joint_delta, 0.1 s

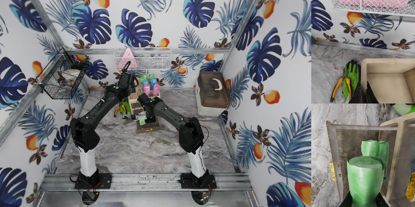R joints 41 117 106 -62 3 -60, 354 -8 124, 23 16 -96, 95 16 25, 27. L joints -28 115 116 -42 -30 -24, 521 129 274, 81 15 -57, 18 -98 -1, 8. Camera -116 -58 886, 62 0 -78, 0 -100 0

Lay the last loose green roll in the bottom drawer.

R499521477530485498473 L500500500500500500492
